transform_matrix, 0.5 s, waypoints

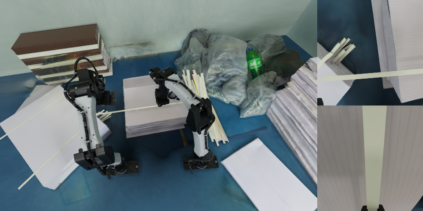R 307 -13 203, -3 17 -98, -99 -10 1, 9. L 276 271 313, 45 -1 -89, 0 -100 1, 94. Camera -186 2 934, 55 -1 -83, -5 -100 -3
right matrix: 0.098 -0.995 -0.031 0.307 -0.980 -0.102 0.170 -0.013 -0.172 0.013 -0.985 0.203; gripper: 0.009
left matrix: 0.893 -0.004 0.450 0.276 0.001 -1.000 -0.011 0.271 0.450 0.010 -0.893 0.313; gripper: 0.094

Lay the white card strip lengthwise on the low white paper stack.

right matrix: -0.148 -0.989 0.012 0.293 -0.974 0.148 0.170 -0.212 -0.170 0.014 -0.985 0.202; gripper: 0.003
left matrix: 0.893 -0.004 0.450 0.276 0.001 -1.000 -0.011 0.271 0.450 0.010 -0.893 0.314
